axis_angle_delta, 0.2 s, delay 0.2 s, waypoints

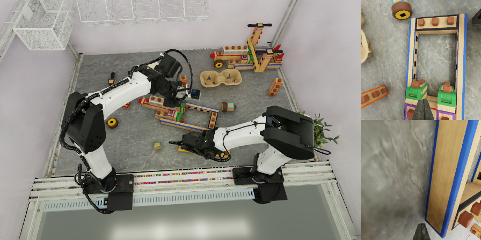R 175 -128 22, 59 -18 -79, 77 -17 62, 0. L 294 -20 150, 10 -52 -85, -93 26 -27, 0. Camera -163 7 844, 47 -1 -88, -6 -100 -2

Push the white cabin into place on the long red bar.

right position: 0.1 0.0 0.0; rotation: -0.81 -0.38 0.45 0.2
left position: -1.3 4.8 -1.1; rotation: -0.13 -0.91 0.40 11.2
